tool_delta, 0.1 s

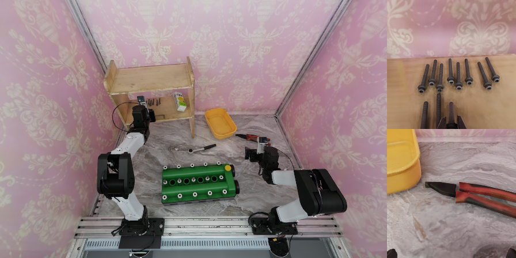R 354 797 503, -3 44 90, 100 2 3, 95. L -267 634 658, -13 28 95, 99 0 14, 10. Camera 885, 0 77 63, 100 0 0

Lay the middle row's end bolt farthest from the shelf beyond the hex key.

R500500500 L504500499500502500490
